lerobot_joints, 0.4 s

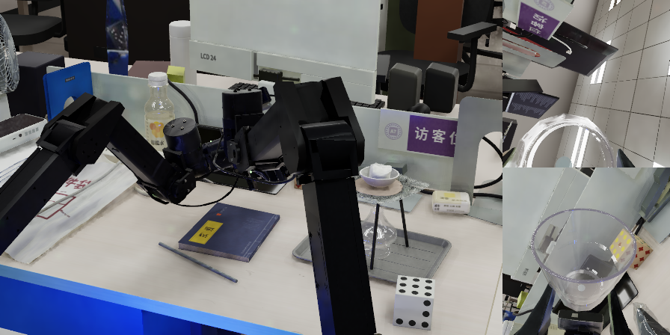R joints 42 117 83 22 39 67, 513 -13 200, 98 2 -19, -16 -50 -85, 87. L joints -18 148 101 67 36 -128, 592 16 160, 56 -79 25, 25 44 86, 64. Camera -749 -468 699, 85 34 -39, 37 -93 0
{"right_j1.pos": 41.9, "right_j2.pos": 116.7, "right_j3.pos": 83.1, "right_j4.pos": 22.2, "right_j5.pos": 39.0, "right_j6.pos": 66.7, "right_grip.pos": 99, "left_j1.pos": -18.0, "left_j2.pos": 147.5, "left_j3.pos": 101.1, "left_j4.pos": 67.0, "left_j5.pos": 36.1, "left_j6.pos": -128.2, "left_grip.pos": 73}

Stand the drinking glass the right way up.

{"right_j1.pos": 41.9, "right_j2.pos": 116.7, "right_j3.pos": 83.1, "right_j4.pos": 22.2, "right_j5.pos": 39.0, "right_j6.pos": 66.7, "right_grip.pos": 100, "left_j1.pos": -18.1, "left_j2.pos": 147.7, "left_j3.pos": 101.0, "left_j4.pos": 68.6, "left_j5.pos": 34.9, "left_j6.pos": -130.0, "left_grip.pos": 26}
